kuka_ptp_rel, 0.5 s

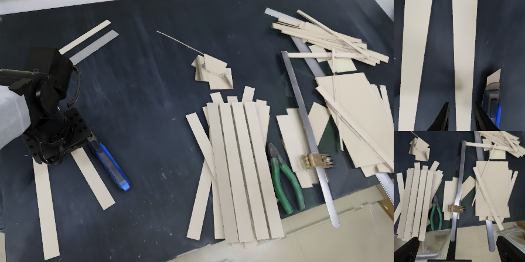R joints -12 76 98 -84 -6 -12, 273 -346 304, 46 1 -89, 2 -100 0, 95. L joints -14 118 88 -54 -2 -38, 398 210 40, 11 1 -99, 40 -91 3, 31. Camera 138 59 599, 41 -19 -89, -20 -97 11

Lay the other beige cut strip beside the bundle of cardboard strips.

L: PTP_REL {A1 -0.19, A2 0.21, A3 0.18, A4 -0.06, A5 -0.29, A6 0.12}
L: GRIP(30.8)
